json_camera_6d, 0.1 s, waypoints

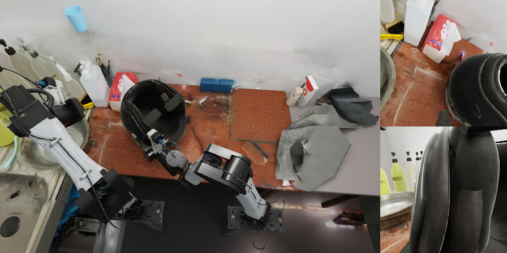R -179 37 824, -71 -66 25, 69 -59 42, 50. L -359 -58 703, 11 -29 95, 90 -39 -22, 0. Camera 890, 0 -50 -87
{"right": {"position": [-0.179, 0.037, 0.824], "rotation": [0.132, -0.473, -0.871, 0.692, -0.585, 0.423], "gripper": 0.050}, "left": {"position": [-0.359, -0.058, 0.703], "rotation": [-0.432, -0.874, -0.222, 0.896, -0.387, -0.220], "gripper": 0.000}}

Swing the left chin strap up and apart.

{"right": {"position": [-0.184, 0.043, 0.837], "rotation": [0.102, -0.435, -0.894, 0.702, -0.606, 0.375], "gripper": 0.017}, "left": {"position": [-0.359, -0.058, 0.703], "rotation": [-0.427, -0.876, -0.223, 0.898, -0.384, -0.214], "gripper": 0.000}}
